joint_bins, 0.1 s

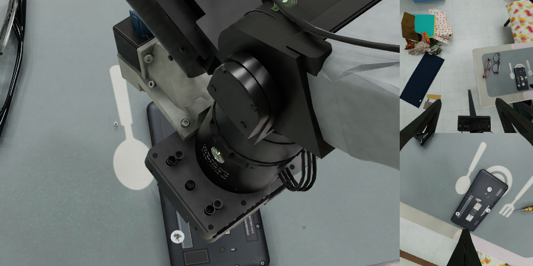R joints 37 96 65 -51 -2 0, 254 -60 73, 10 11 -99, 60 -80 -3, 2. L joints 14 77 98 -83 6 10, 278 311 308, 47 1 -88, 3 -100 1, 92. Camera 6 1 682, 43 -8 -90, -4 -100 7

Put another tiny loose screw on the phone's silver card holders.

128 132 128 128 128 128 0 128 128 128 128 128 128 255
